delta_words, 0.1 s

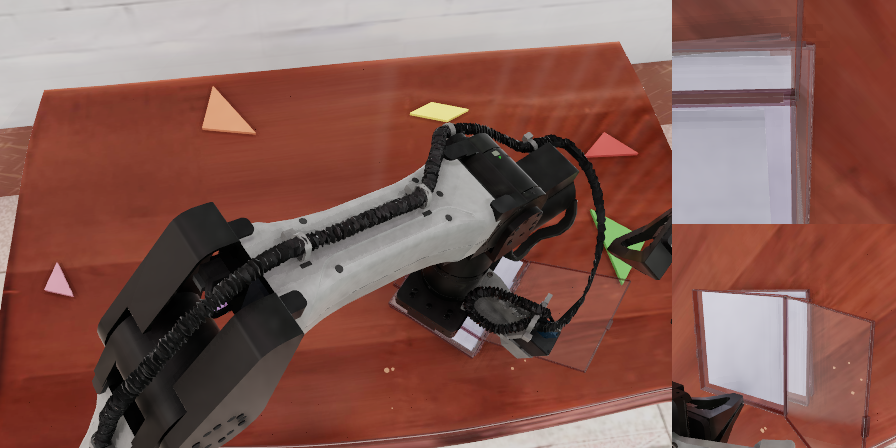R 279 502 205, -32 84 43, 69 52 -50, 93. L 111 641 235, -2 100 -1, -57 -2 -82, 2. Camera 705, 0 89 46, 100 0 0

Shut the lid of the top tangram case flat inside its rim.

R right 0 open 1 L right 1 down 17 near 6 tipaway 1 ccw 1 tipright 1 close 2
